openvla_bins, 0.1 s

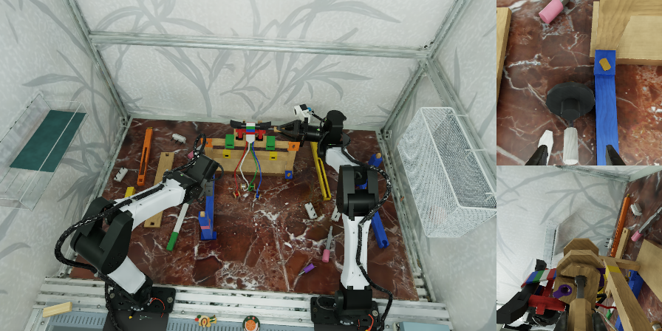R 113 -126 1029, -99 -13 6, 0 43 90, 17. L -171 64 1017, -9 -2 100, 100 2 9, 43. Camera 967, 0 -57 -82

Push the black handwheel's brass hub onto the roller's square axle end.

128 128 128 128 128 128 0 129 129 129 128 128 129 121
